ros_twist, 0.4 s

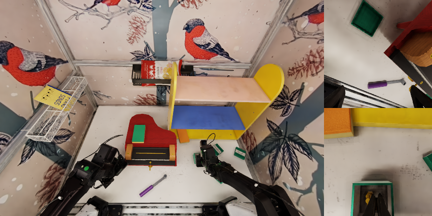R 283 -238 41, 58 2 -81, 4 -100 0, 6. L 164 225 153, 28 -19 -94, 67 -67 33, 93. Camera -50 21 875, 67 -1 -75, 0 -100 2

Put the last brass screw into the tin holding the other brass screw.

right_twist: {linear: {x: 0.000, y: 0.000, z: 0.000}, angular: {x: 0.00, y: 0.00, z: 0.00}}
right_gripper: {position: 0.000}
left_twist: {linear: {x: 0.057, y: 0.082, z: 0.021}, angular: {x: -0.18, y: 0.41, z: 0.99}}
left_gripper: {position: 0.094}
